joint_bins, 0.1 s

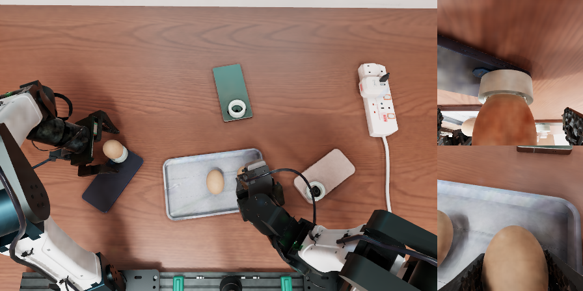R joints 56 96 13 43 25 20, 238 -40 22, 74 31 -59, 39 -92 1, 43. L joints 21 113 69 -59 33 -67, 301 277 47, 2 -57 -82, 100 6 -2, 95. Camera 64 35 785, 32 -1 -95, 0 -100 1

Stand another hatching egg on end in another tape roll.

128 127 128 127 127 127 100 128 128 128 128 128 128 255
